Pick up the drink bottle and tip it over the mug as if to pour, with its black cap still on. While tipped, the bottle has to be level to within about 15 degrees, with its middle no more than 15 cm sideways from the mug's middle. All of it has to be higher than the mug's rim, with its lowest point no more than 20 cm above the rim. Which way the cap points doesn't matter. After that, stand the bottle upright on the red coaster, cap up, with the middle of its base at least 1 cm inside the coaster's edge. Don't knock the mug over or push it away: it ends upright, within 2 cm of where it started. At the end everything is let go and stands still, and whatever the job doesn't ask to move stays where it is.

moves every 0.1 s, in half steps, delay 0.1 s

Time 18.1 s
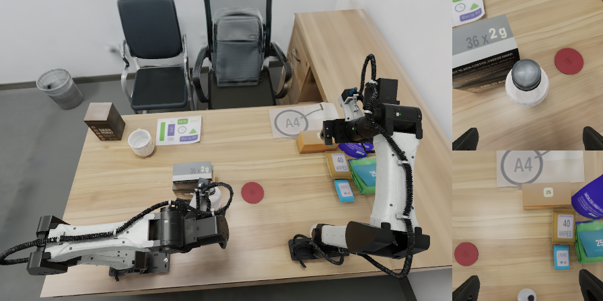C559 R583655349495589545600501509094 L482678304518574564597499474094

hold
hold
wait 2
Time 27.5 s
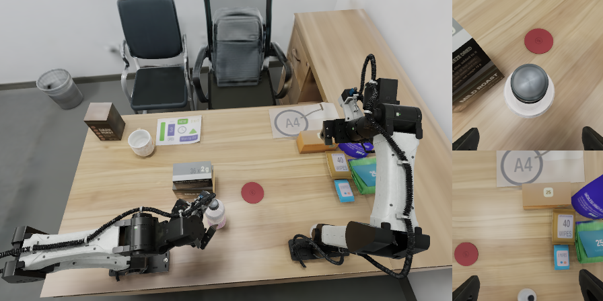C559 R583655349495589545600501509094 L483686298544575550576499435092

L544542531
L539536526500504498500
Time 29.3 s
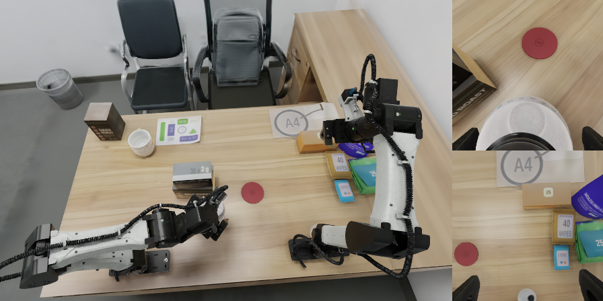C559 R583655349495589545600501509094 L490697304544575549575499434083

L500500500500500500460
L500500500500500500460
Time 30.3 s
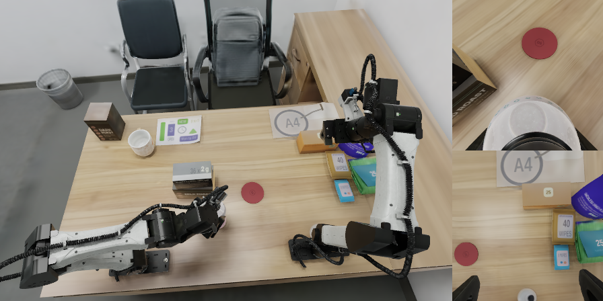C559 R583655349495589545600501509094 L490696304544575549575499434066

L500358502
L502332504
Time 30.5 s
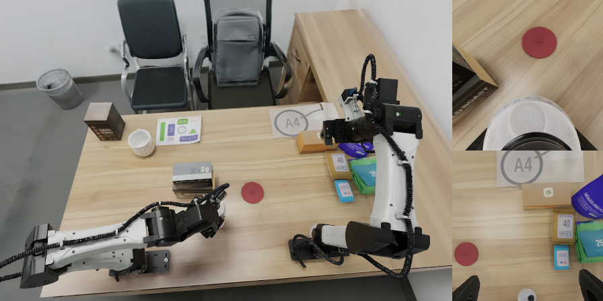C559 R583655349495589545600501509094 L490691304544576548575499434066

L494338502
L482356497500498508490
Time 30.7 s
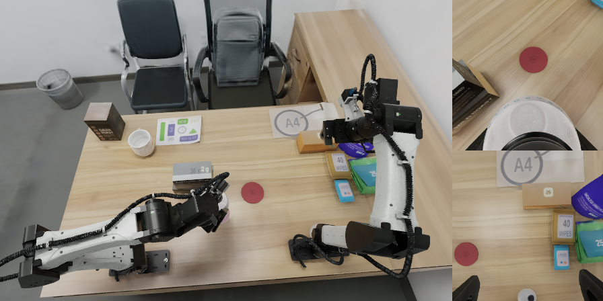C559 R583655349495589545600501509094 L493672305548573550575496434066

L476412497497498512490
L474458495499498510490
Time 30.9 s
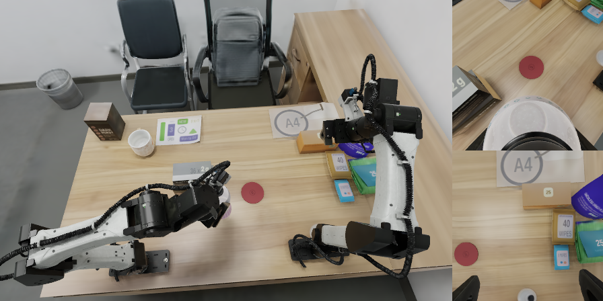C559 R583655349495589545600501509094 L494664305548573549575496434066

L472496494499498510490
L478500497500498508490
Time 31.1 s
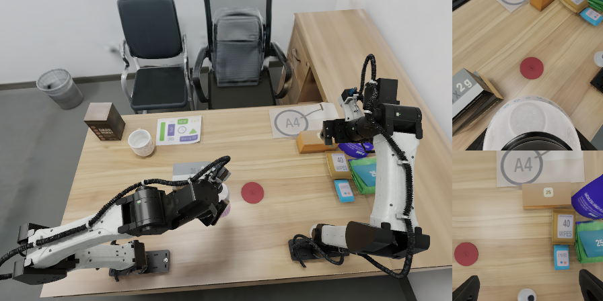C559 R583655349495589545600501509094 L492661305546574549575497434066

L488492499
L492488502
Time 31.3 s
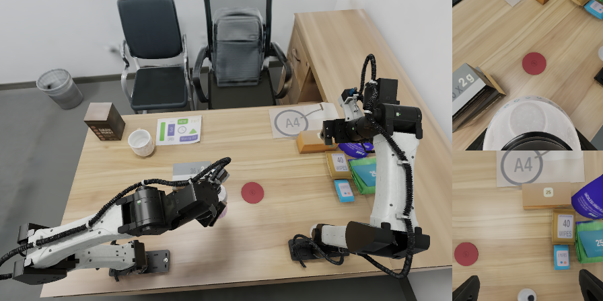C559 R583655349495589545600501509094 L491662304544576548575499434066

L494486502
L498484502
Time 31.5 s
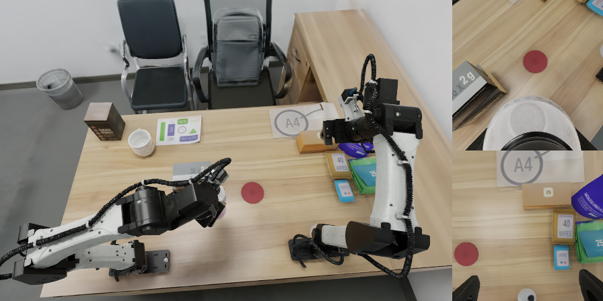C559 R583655349495589545600501509094 L491663304543576548575499434066

L500484504
L500484504
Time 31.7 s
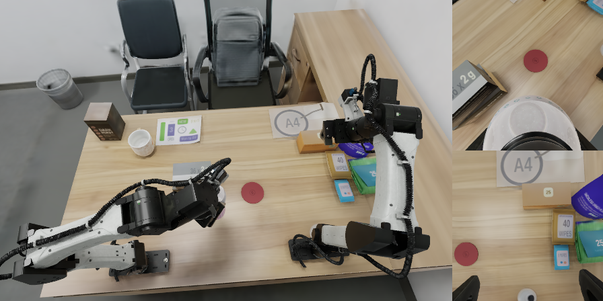C559 R583655349495589545600501509094 L490663304543577548575500434066

L500490502
L500494502
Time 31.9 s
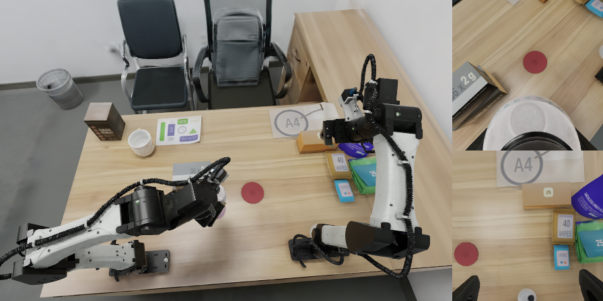C559 R583655349495589545600501509094 L491662304543576548575499434066

L498494502
L498496502
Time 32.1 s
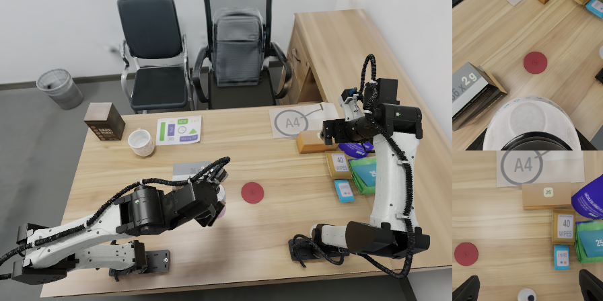C559 R583655349495589545600501509094 L490662305543576549575499434066

L498496502
hold
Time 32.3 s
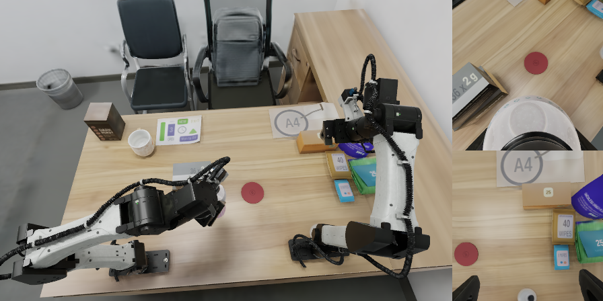C559 R583655349495589545600501509094 L490661305543576549575500434066

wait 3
L485476511
L469454520
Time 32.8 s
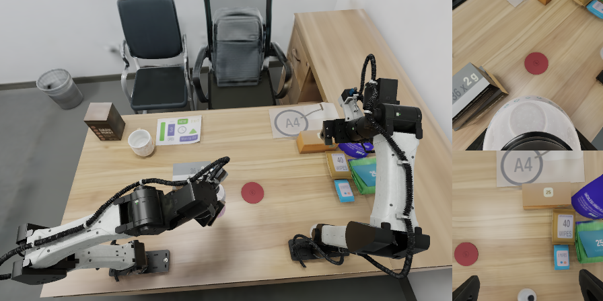C559 R583655349495589545600501509094 L490661305543575549576500434066

L440426543505504510490
L419414554511510525490
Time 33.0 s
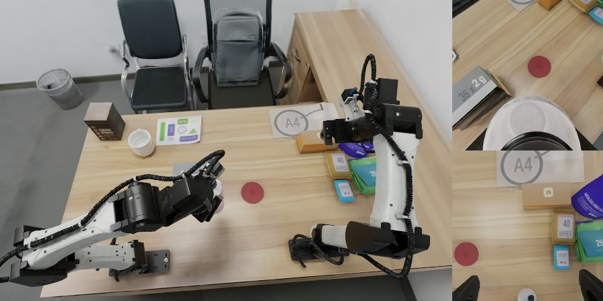C559 R583655349495589545600501509094 L486654309543573553578500437066

L408430561516516543490
L410460565515522557490
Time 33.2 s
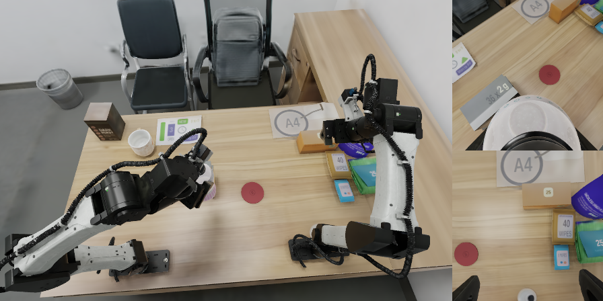C559 R583655349495589545600501509094 L478641316540569560580506440066

L418502570512524567490
L422520574510526569490
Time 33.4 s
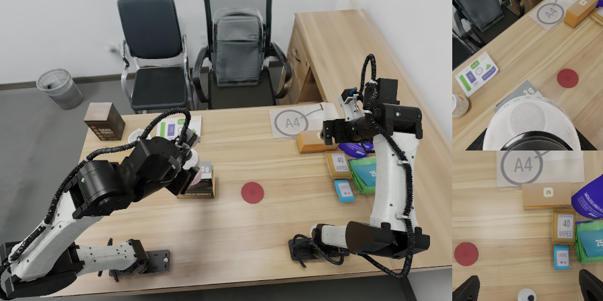C559 R583655349495589545600501509094 L470638323531570564578520441066

L428526578510528567490
L433520584513530561490
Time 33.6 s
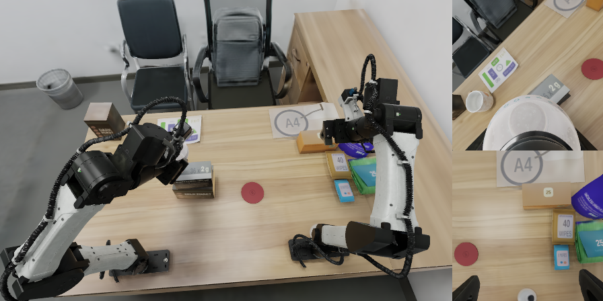C559 R583655349495589545600501509094 L463639328522572566574531441066

L437524593517530559490
L442528603519530555490
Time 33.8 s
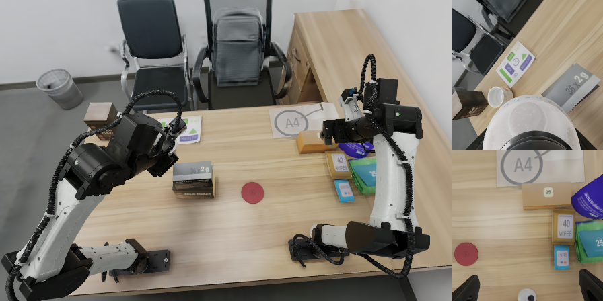C559 R583655349495589545600501509094 L455639333513572568567544440066

L444540615523530555490
L441540619525530555490
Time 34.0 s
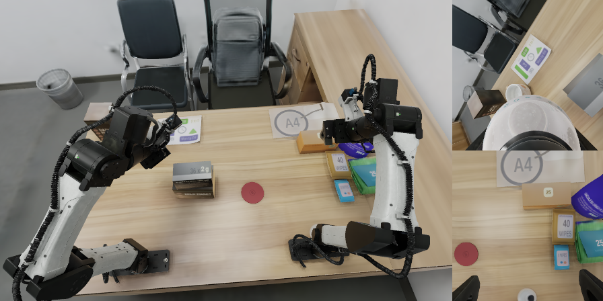C559 R583655349495589545600501509094 L448642341504571570559555440066

L441536623531532554490
L439526623535532552490
